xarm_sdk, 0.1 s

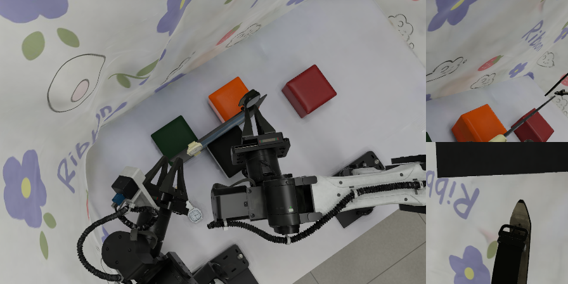R 277 -46 332, 87 -41 -28, 42 91 0, 13. L 284 135 315, 65 -74 -16, -59 -63 50, 31. Camera 210 83 977, 9 -6 -99, -56 -83 0
right.set_servo_cartesian([276.7, -46.1, 332.3, -179.6, 74.0, 155.3])
right.set_gripper_position(117)
left.set_servo_cartesian([283.8, 134.8, 314.8, 108.1, -58.0, 25.6])
left.set_gripper_position(282)

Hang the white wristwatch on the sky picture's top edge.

right.set_servo_cartesian([275.7, -45.4, 325.9, -181.4, 73.7, 153.5])
right.set_gripper_position(79)
left.set_servo_cartesian([283.8, 134.8, 314.8, 108.1, -57.9, 25.5])
left.set_gripper_position(293)
